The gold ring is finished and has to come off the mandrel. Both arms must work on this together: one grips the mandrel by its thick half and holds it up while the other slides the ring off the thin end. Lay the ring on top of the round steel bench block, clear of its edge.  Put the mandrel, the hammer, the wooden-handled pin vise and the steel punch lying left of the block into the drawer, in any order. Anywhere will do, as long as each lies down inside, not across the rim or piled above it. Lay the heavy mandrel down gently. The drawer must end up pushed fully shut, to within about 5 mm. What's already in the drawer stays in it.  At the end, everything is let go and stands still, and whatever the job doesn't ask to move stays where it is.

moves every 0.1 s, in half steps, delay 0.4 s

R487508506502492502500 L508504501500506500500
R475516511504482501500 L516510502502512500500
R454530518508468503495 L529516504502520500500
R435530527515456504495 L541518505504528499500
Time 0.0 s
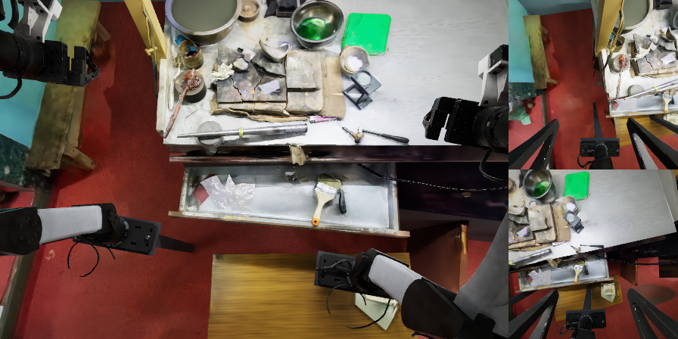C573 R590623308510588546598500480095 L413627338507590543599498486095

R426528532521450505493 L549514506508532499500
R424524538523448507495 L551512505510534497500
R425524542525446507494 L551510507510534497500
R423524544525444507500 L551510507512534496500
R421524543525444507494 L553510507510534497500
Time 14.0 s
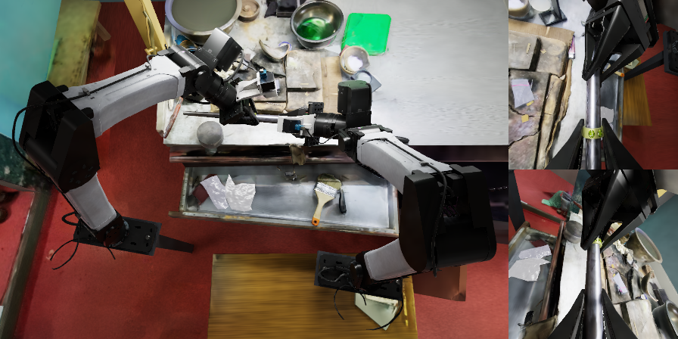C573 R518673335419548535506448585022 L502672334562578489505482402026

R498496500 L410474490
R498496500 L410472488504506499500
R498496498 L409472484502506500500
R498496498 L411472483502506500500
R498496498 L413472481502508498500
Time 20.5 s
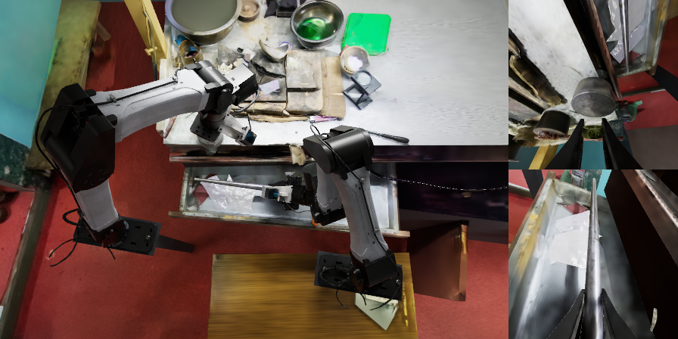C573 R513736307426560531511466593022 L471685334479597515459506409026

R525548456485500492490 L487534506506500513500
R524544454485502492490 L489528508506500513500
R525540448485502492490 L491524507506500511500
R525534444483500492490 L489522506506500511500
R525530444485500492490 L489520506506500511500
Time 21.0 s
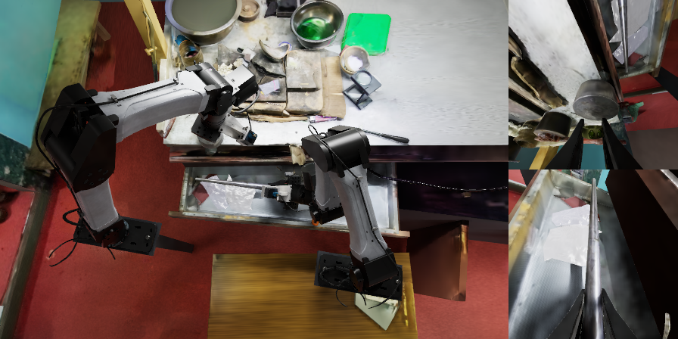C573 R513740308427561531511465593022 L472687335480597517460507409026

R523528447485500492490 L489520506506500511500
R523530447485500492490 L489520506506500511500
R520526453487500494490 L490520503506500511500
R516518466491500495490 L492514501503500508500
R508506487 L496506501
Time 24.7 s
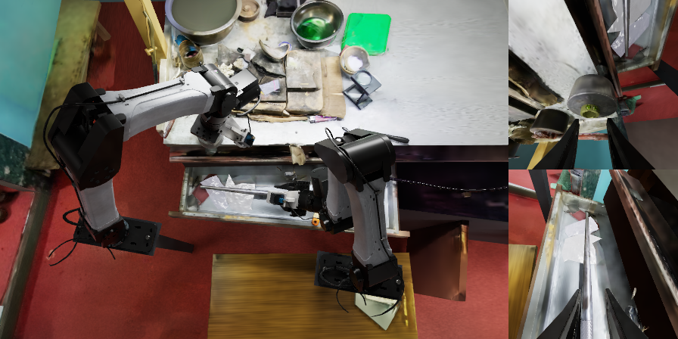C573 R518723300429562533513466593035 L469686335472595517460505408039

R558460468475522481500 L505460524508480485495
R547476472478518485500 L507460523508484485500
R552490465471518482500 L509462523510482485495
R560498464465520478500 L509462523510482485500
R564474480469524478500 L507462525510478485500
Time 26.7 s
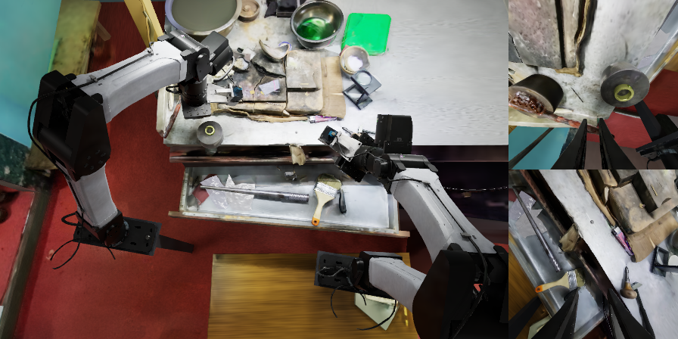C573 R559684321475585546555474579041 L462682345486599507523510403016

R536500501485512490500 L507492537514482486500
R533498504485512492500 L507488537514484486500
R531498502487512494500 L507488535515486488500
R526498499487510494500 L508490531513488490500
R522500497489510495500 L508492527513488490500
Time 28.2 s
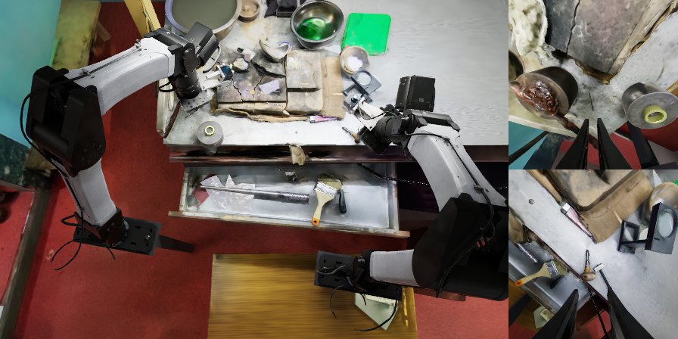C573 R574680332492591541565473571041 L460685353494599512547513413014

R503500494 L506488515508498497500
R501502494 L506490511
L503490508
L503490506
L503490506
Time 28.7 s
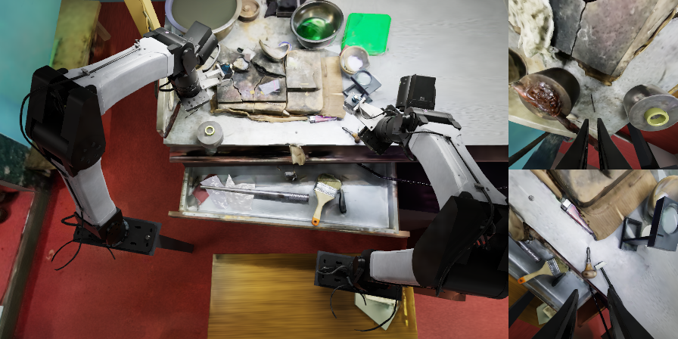C573 R574680331492592539566475571041 L460685354495599513548514414014

L503492504
L503492504
L502494500
L502494500
hold
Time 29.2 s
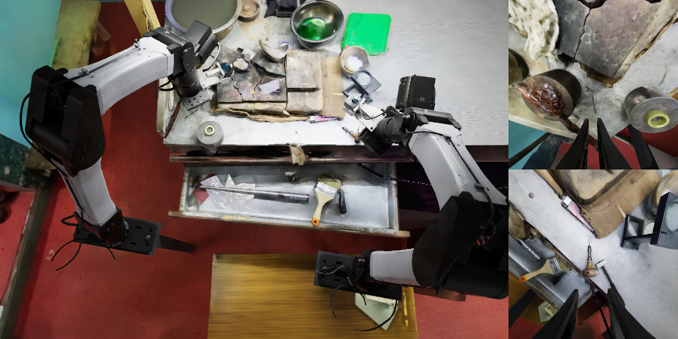C573 R575681330493592538566476571041 L461685355495599514549515414014

hold
hold
hold
hold
R499524506 L498526502
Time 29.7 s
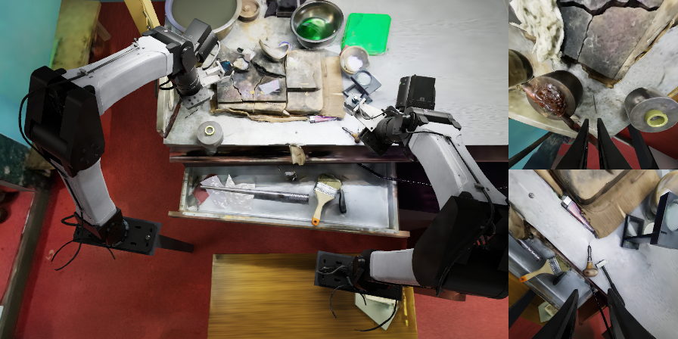C573 R575681330493592538566476571041 L461684355496599515549515414014

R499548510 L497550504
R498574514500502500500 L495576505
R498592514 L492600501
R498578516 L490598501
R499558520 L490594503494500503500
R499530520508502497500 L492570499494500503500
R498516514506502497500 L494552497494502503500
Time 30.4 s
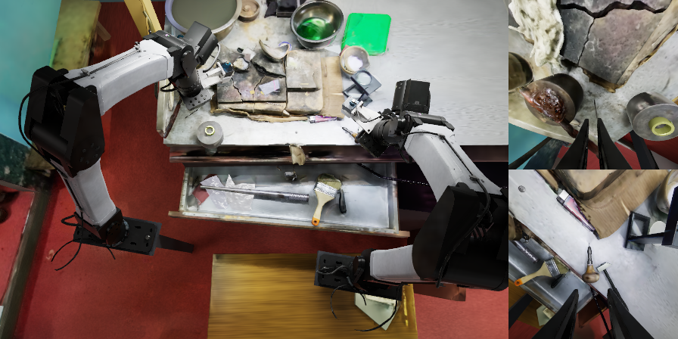C573 R575687331493592537567476571041 L461687356497598517549516415014

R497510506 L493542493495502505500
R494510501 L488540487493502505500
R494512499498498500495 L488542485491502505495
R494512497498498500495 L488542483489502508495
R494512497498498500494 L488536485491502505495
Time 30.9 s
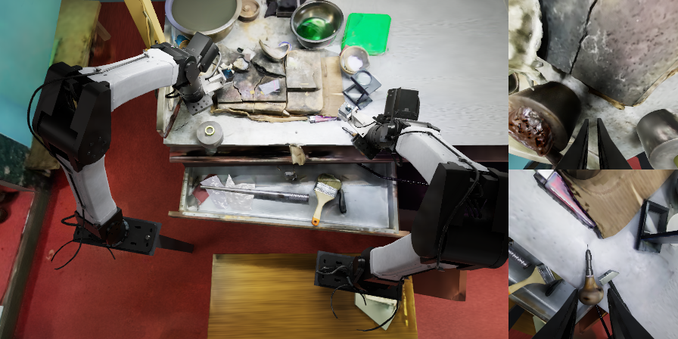C573 R576695333494592539568475569041 L462695358498598519550517415014

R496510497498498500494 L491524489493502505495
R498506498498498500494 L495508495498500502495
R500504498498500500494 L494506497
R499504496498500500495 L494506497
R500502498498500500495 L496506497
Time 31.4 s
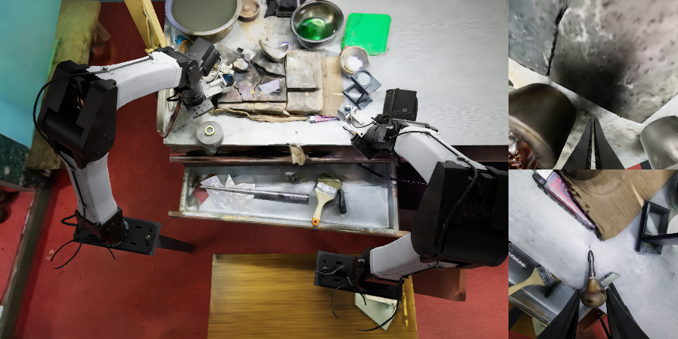C573 R575696334494592539568475569035 L461699357497599516549516414003

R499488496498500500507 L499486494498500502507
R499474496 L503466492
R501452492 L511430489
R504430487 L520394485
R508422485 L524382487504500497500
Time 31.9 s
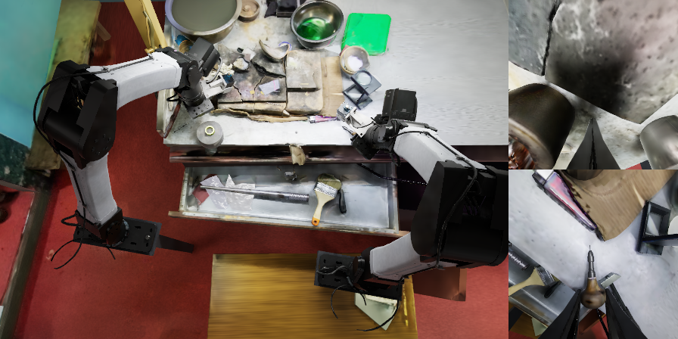C573 R575696334494592539568475569033 L461699356497599516549515414000

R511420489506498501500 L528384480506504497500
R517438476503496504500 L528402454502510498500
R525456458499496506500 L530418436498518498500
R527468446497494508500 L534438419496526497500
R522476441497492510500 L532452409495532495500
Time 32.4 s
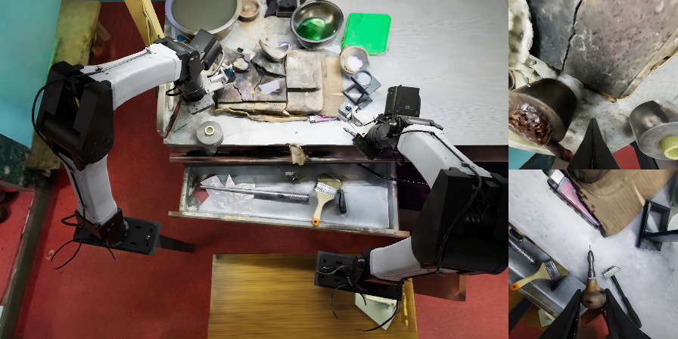C573 R575692331494593536568478570033 L462691355495599514548514414000

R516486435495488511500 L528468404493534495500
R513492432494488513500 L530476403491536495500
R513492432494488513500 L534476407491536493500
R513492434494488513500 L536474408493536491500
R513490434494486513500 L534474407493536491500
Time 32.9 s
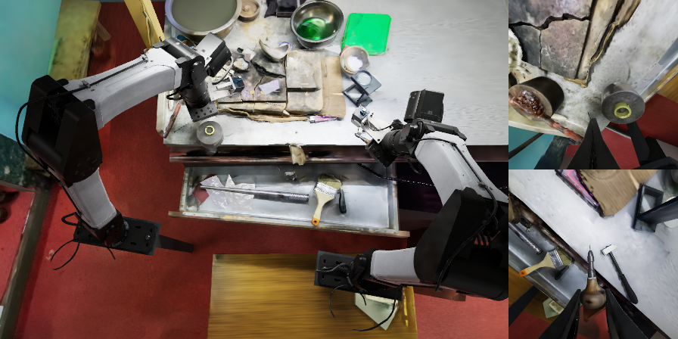C573 R581688323492594533569482570033 L467683343497599512536513408000

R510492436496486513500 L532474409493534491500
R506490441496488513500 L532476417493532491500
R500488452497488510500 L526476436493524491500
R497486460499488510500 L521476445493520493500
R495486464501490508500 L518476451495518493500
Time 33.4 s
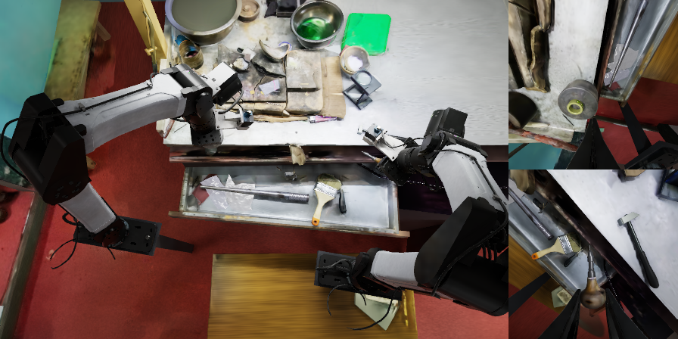C573 R587690311485596526568491573033 L473683326499600506514507401000

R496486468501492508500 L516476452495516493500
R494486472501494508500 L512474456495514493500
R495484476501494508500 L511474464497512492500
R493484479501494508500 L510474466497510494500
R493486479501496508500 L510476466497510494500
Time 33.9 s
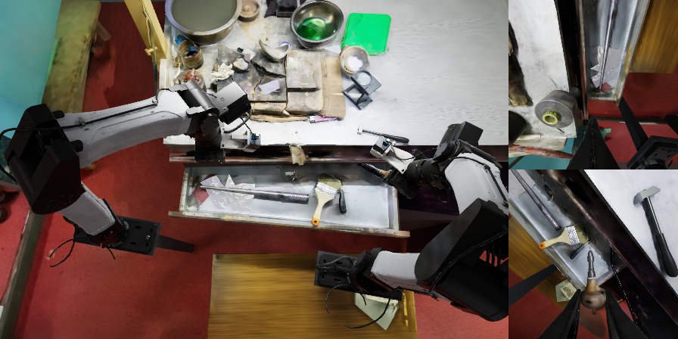C573 R590691303481596521565496576033 L477684315501600502498502400000

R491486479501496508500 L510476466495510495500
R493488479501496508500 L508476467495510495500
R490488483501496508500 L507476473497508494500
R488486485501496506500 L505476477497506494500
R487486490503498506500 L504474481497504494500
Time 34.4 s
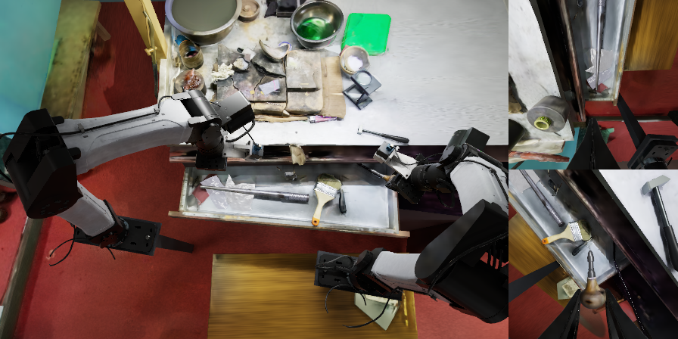C573 R591691300479596520564498576033 L478684311501600501492501400000

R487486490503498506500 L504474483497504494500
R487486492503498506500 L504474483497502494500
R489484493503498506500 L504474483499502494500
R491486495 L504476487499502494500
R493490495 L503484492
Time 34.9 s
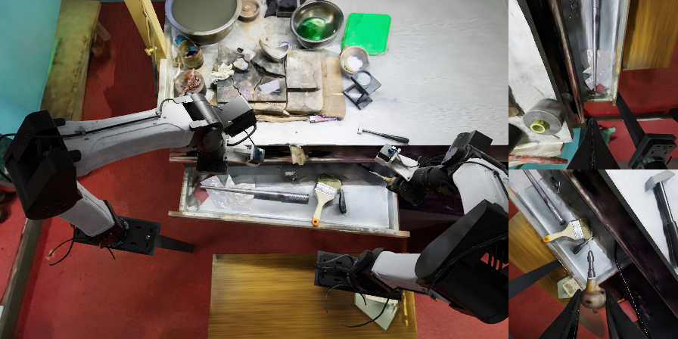C573 R591692299479596519564499577033 L479684309501600500490500400000

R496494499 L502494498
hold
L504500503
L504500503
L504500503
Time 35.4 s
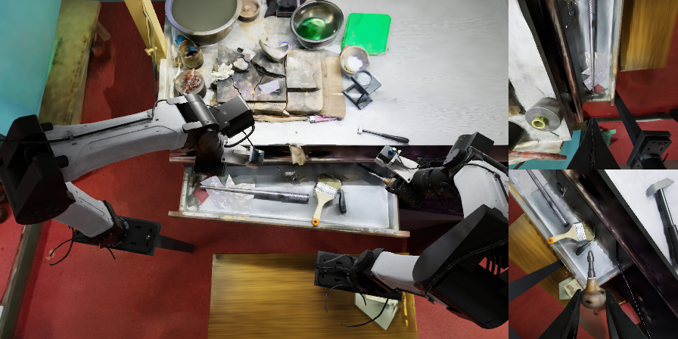C573 R590690298476595520563499578033 L479681307503600499489500401000

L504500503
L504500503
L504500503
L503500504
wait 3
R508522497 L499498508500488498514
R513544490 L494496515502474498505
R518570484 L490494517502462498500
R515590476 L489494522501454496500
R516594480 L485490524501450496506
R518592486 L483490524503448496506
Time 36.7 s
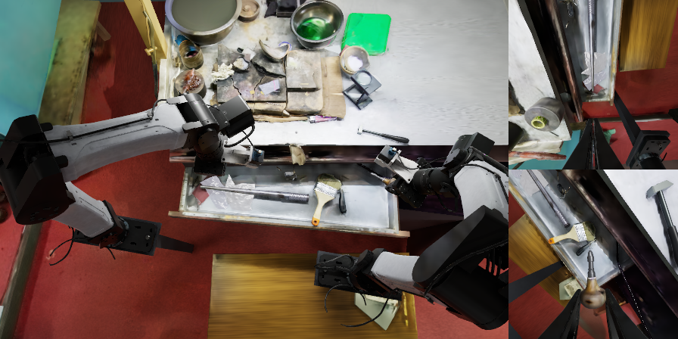C573 R590690298476595521563499577033 L479681307504600499490500400006

R521590491503496496500 L483488524503448496506
R521590493503496496500 L483488522503446496500
R520592495503496496500 L481490523504446497500
R518592496503496496500 L479490523504446497500
R514594496503498496500 L479490525506446497500
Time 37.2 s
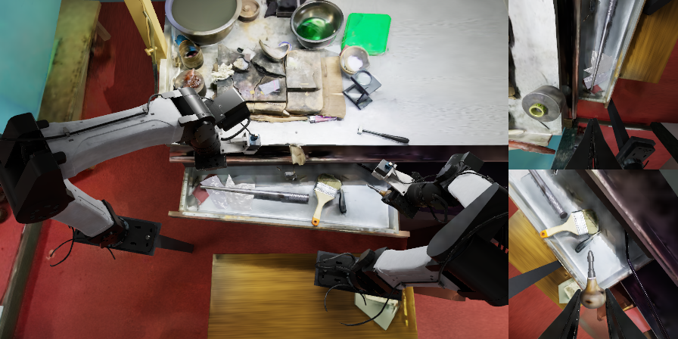C573 R593706293474595519564502576033 L477680310505600500516500401003

R512592498503498496500 L477490525506446497500
R510592499503498496500 L477490525506446497500
R510590501505498495500 L475492525506446499500
R510588501503498496500 L473494526508446499505
R510582503503498496500 L473496528508446499505
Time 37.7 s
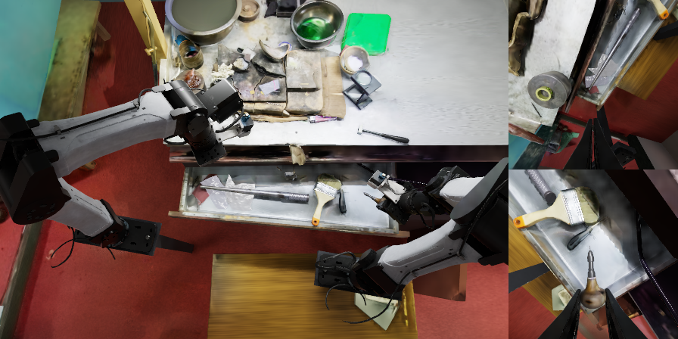C573 R596725292474595518564503577033 L475678314507600502548499412004

R511566507505498495500 L473496528510446499500
R511552507505498493500 L471498528510444501500
R506532503503500496500 L469500526510444503500
R500520498 L467502526510444503500
R497512494 L465502527510444503500
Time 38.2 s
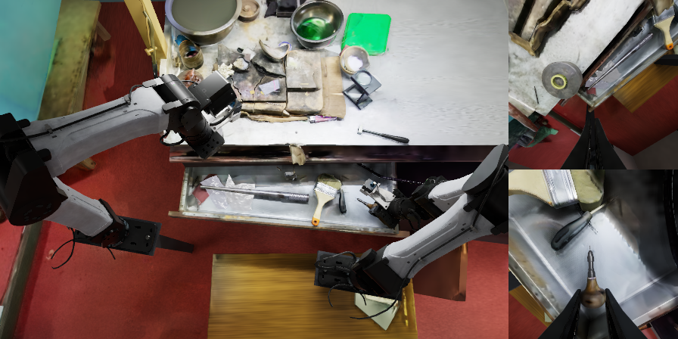C573 R597741291474595518563502577033 L473677318508599506572498431007

R493510491 L465502527510444503500
R491510489496500503514 L465502527510446503500
R491510489496500503513 L465504527512446502500
R491510489496500503508 L465504527512444502500
R493508491 L465504527513444504500
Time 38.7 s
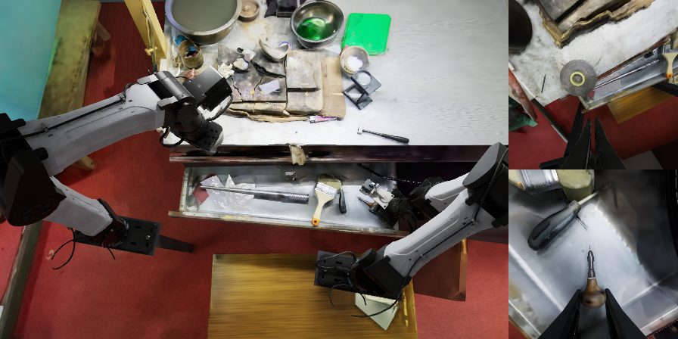C573 R599744293477595521563498577033 L470676322506599511590500456007

R495482493 L465504529515444504500
R495458495 L463506529515444506500
R496428497498498500500 L463506529515444506500
R500406502500496498500 L463508529515444508500
R498400500498494498500 L465510527513450508500
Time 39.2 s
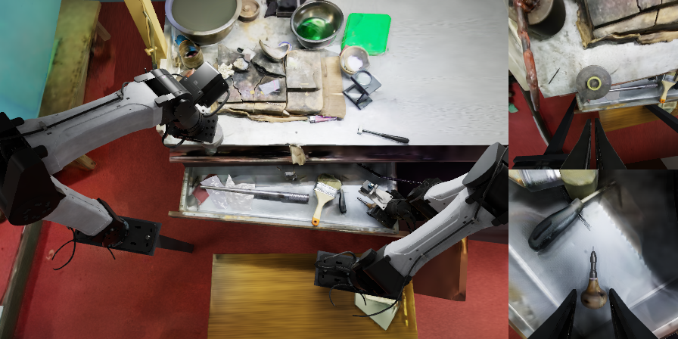C573 R598745292476595520563499577045 L468676326503599516598500482007

R487402492494492501500 L467512525511454509500
R478406483490492503500 L469514524511458509500
R475434481488492504500 L472512520509468509500
R478434485488492502496 L475510521509470509500
R481426490488490502500 L475508521509468511500
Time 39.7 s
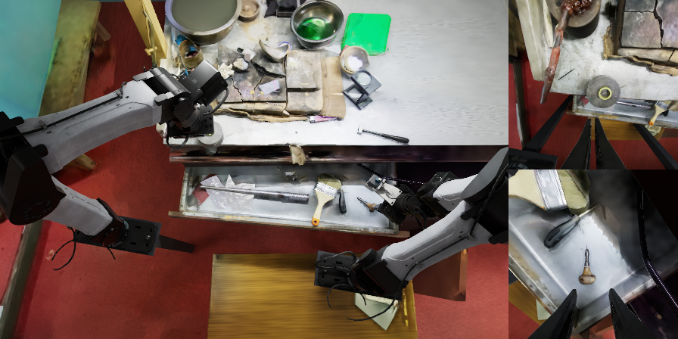C573 R600729295479595523563495578045 L465676330497597522599500514007

R488408500492490497500 L473508524509464511500
R497422504495492495500 L477506521509472511500
R493426509494490497500 L472504520509470511500
R487428512490490497500 L470506518510468513500
R489416524489486495500 L468506520510464513500
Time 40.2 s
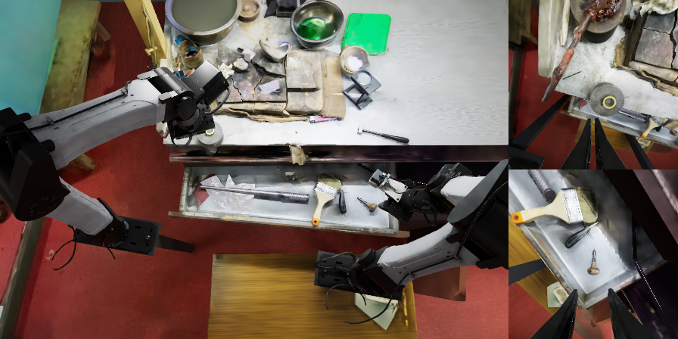C573 R597717294477595519560499580043 L464678332493597524596500529007

R491412538493486491500 L464508519510458515500
R492418543491486491500 L462510519510454517500
R490432548489486491495 L460510519510450517500
R491440554489488491495 L458510520511448519500
R491454558487488492495 L456510518511446521500
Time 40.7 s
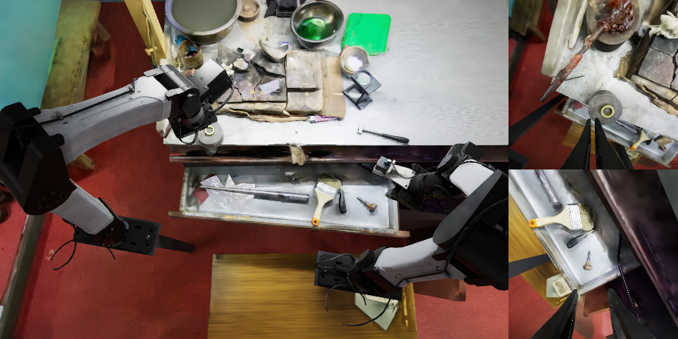C573 R597702301479596517551496586043 L463678335488596526589499546007

R491466558485488492500 L456508518511446521500
R494468559487488492500 L455510514511446521500
R496468559489488489500 L453508512509446523500
R498474534489492491500 L454506506507460521500
R498476531491492493500 L456506504505464522500
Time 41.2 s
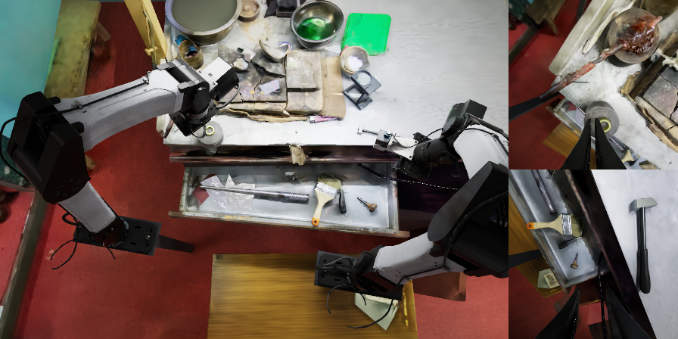C573 R595691316483598513540495591036 L462680338477594525572499570007

R497480525489492493500 L456504502505468522500
R498478531491492493500 L460504503505468522500
R495480525493492493500 L460504501503474520500
R496482517493494493500 L460504499503476520500
R498484512493496495500 L460502499501480520500
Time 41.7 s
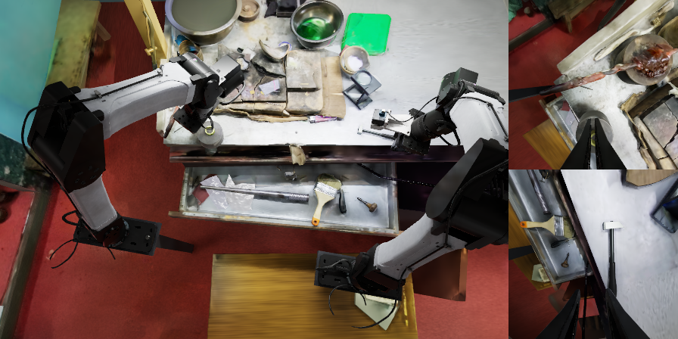C573 R595687327486599508533497594036 L460682341468592521553499585007

R500486514493496495500 L462502499501482520500
R500486512495496495500 L464502499501484520500
R498486512495494495500 L463504497501486520500
R497486510495494495500 L464502499501486520500
R498486514495494495500 L462502499499486520500
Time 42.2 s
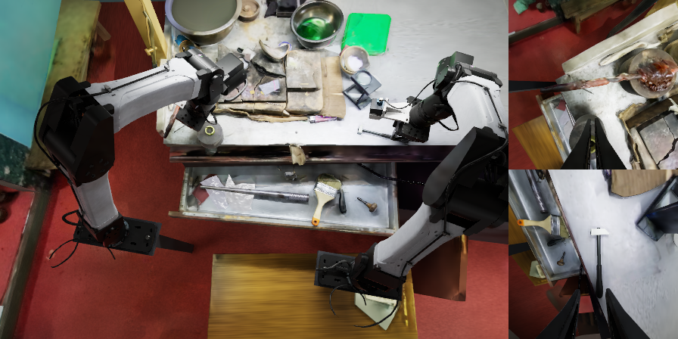C573 R595685333487599506530498596036 L459683342463591519541498591007

R499490506495496495500 L463502497498488518500
R498492500496496497500 L463502495498492518500
R497492496 L465500493496496519500
R500492498 L467500494496498519500
R500492498 L467500494496498519500
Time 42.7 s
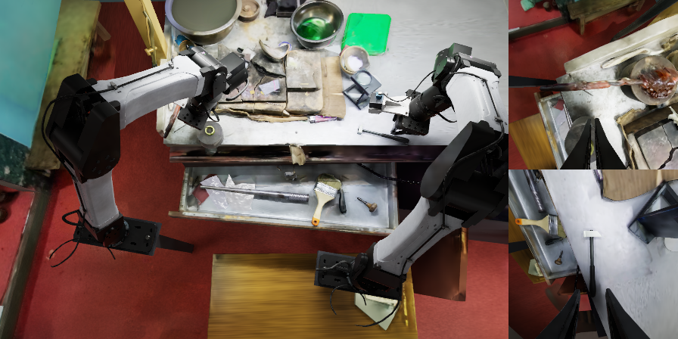C573 R595684336489599505528498596036 L459683343461590517534497594007

R500492500 L467500494496498519500
R500492500 L471502496498498514500
R498496500 L479500497499500510500
L488500498
L493502495
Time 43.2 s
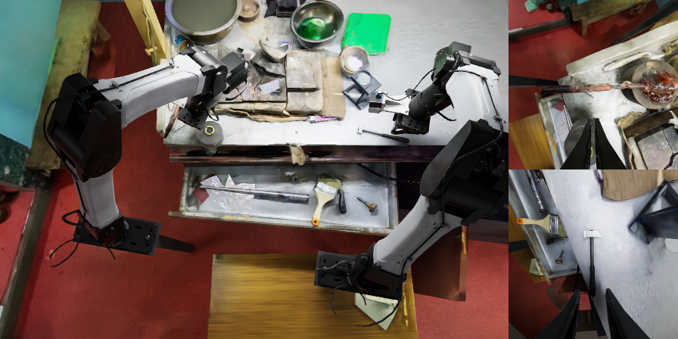C573 R595683336489599504527499596036 L457683343457589516533499595007

L495502495
L497504494
L499502496
hold
hold
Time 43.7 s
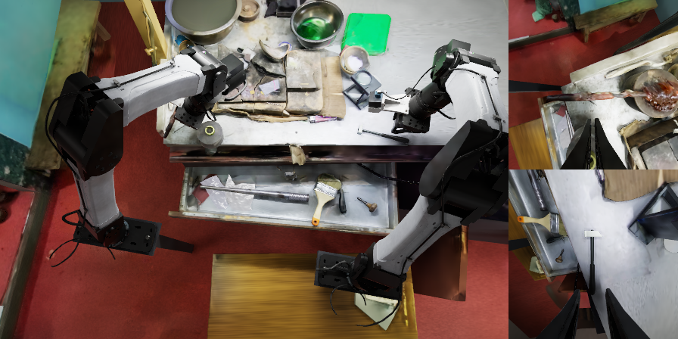C573 R595683336490599503526500597036 L454683343454587516532500595007

hold
R500518500 L496520501
R498536500 L490542503
R496558501 L485562508
R496572501 L488572518
R497570504 L495566523505500495500
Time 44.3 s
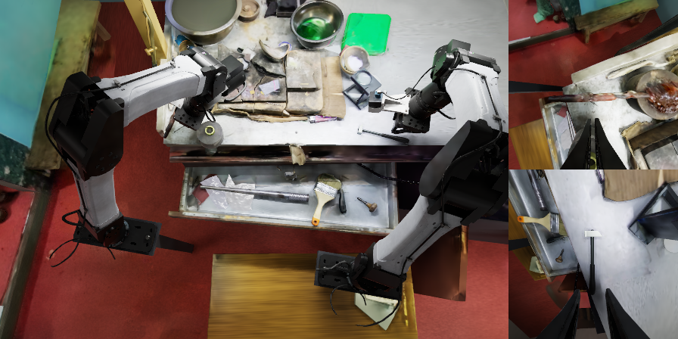C573 R595683336490599503526500597036 L454684342453587515532501595007

R499564510 L501558524505502495500
R500550512506502497500 L507544525507502495500
R500540514506502497500 L507534523507502495500
R501524510506502497500 L507524519505502495500
R503514508 L506516515504502497500
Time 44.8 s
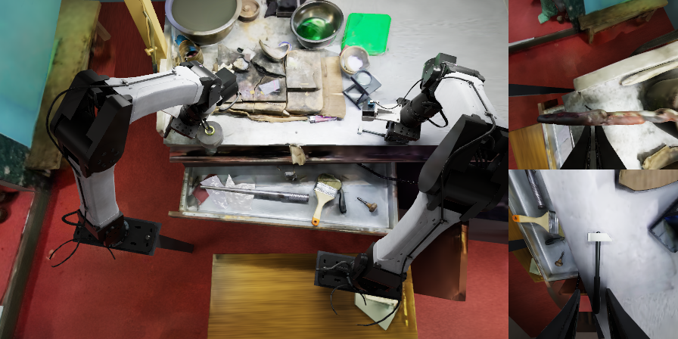C573 R594693334489599500526503597036 L449694341451586512531504595007

R503508504504504499495 L506510513
R502506502502504500495 L506510511
R500506500502504500494 L506510511
R500506498500504500494 L506508511
R500504498500504500494 L505508509
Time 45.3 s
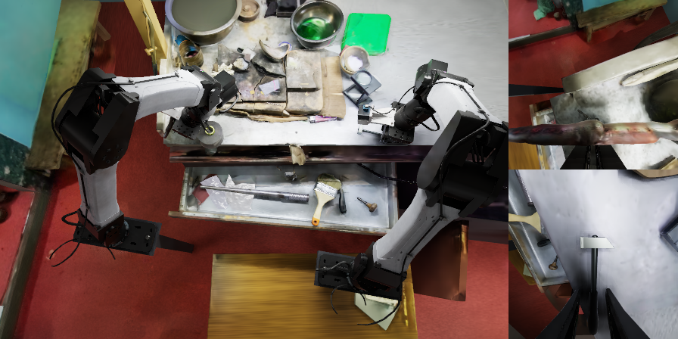C573 R593698336490599502525500597035 L449698342452587514531502595007

R500506498500502500494 L507508507
R500504500500502500494 L507508507
R500504500502500500494 L507508505
R500504498500500500494 L506508503
R500504498500500500494 L508508503
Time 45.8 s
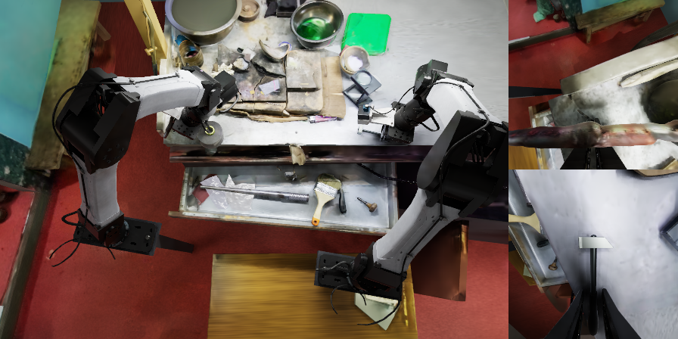C573 R593699336490599502526500597024 L449698343451586515532501595007

R500504500500500500494 L508508501
R500504500500500500494 L508506501
R500504500500500500495 L506506499
R500504502502500500495 L506506499
R500504502502500500495 L508506499
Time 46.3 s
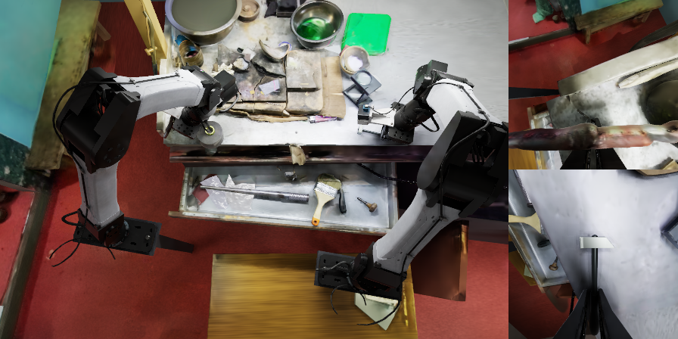C573 R593699335490599502527501596014 L449698344451586516532501595007

R500504502502500500495 L506506499
R500504502500500500495 L506506499
R500484500500500500507 L515508504496500486500
R500466500 L522508511493500479500
R495438491500496500500 L528508516492500473500
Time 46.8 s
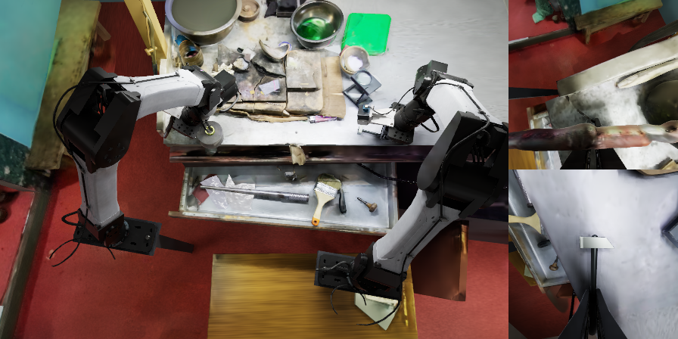C573 R593699335490599502527500596010 L449698344451586516532501595007

R490410485 L536506515492500469500
R490408487504494499500 L533508508493500475500
R479408475508484499500 L539508507493502477500
R464420456508472499500 L543508508491502477500
R454434441504466499500 L543508508491502477500
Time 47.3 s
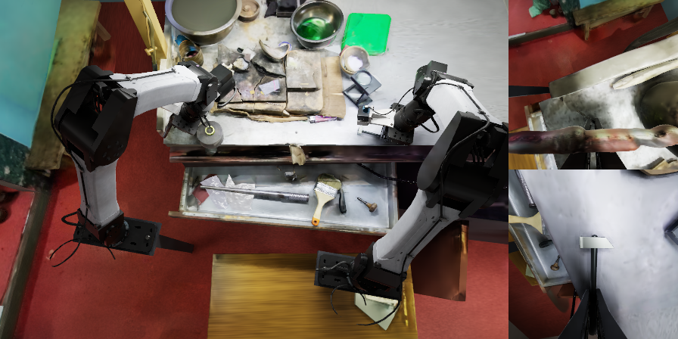C573 R593698334489599501527502596010 L449698346456588514532500595007

R459448447502470500500 L539508505491502481500
R471458461502474500500 L536508501490500485500
R485466478502484500500 L536506501491500489500
R492470487502488500500 L536506501491500493500
R495468495504492499500 L523506491491502495500
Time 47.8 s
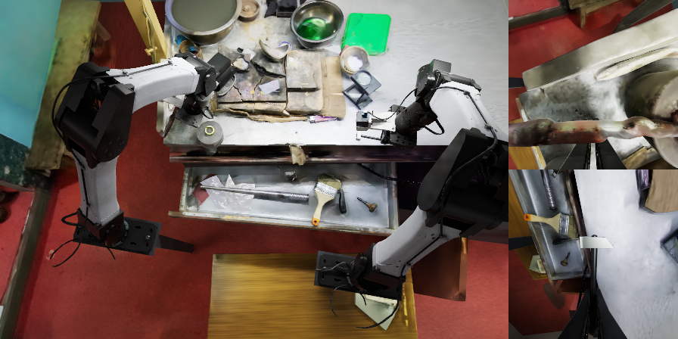C573 R587688326490599501515501599010 L454699351466593513532498595007

R495468495504494499500 L512506482490500497500
R495468495 L503490477490500497505
R495468495 L505472475490500497505
R497470496 L505454473486498486512
R498480498 L501442474485498478510
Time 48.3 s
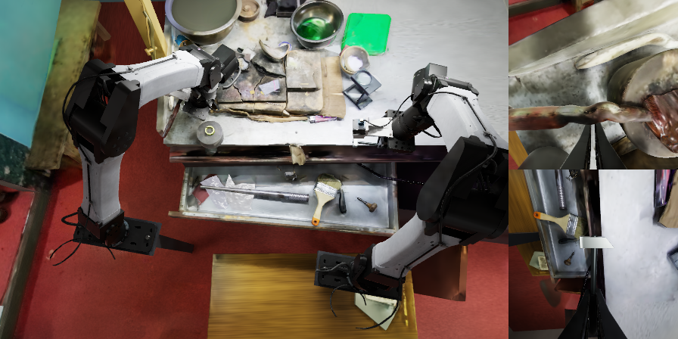C573 R586688324489599500510501599010 L459699355470595514531496595007

R498490500 L497432474487498476505
R501496504 L495428478491498479500
R501496508 L497426476494500483510
R503496508 L499432474494502485510
R503498508 L497436474494502487505
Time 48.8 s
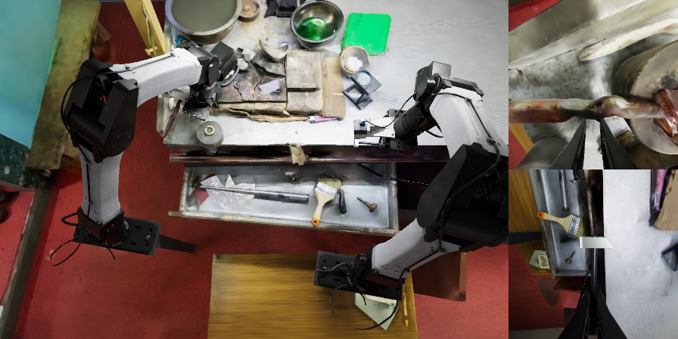C573 R585684322490599500508500600010 L460698353479598507530500596021

L493436477494500487500
L493436477494500489500
L493436477494500489500
L495436478496500488500
L496440482499500492500
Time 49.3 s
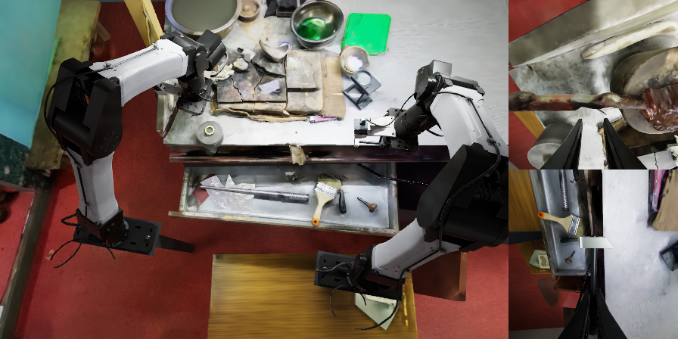C573 R585684323490599501508500600010 L461693353489599504529500596030

L496444484
L496448484
L496450484
L496450486
L496450486
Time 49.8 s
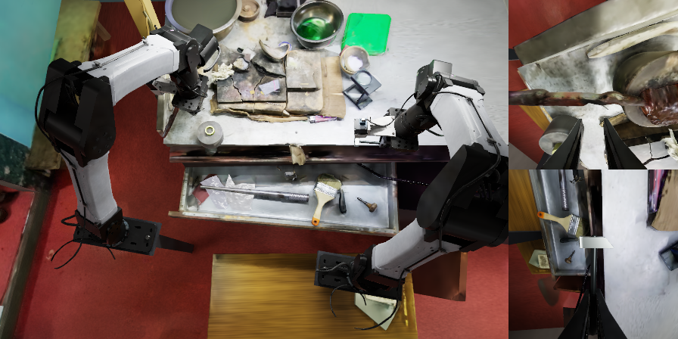C573 R585684323490599501508500600010 L460690352496600500528502596030

L496454488
L497470490
L497488492
L497504494
L498506498
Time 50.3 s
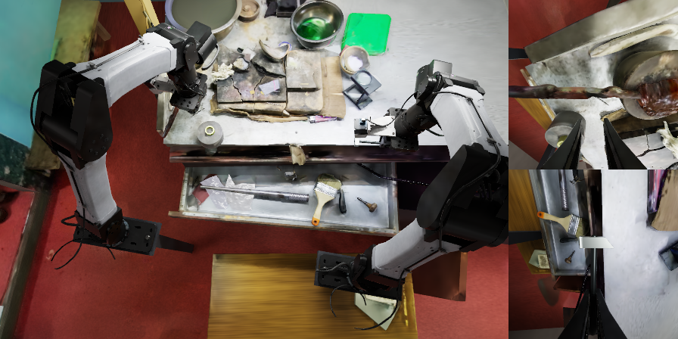C573 R585684323490599501508500600010 L460685351497600501528500596030

L500506502
L500506502
L500506502
L500506502
L500506502
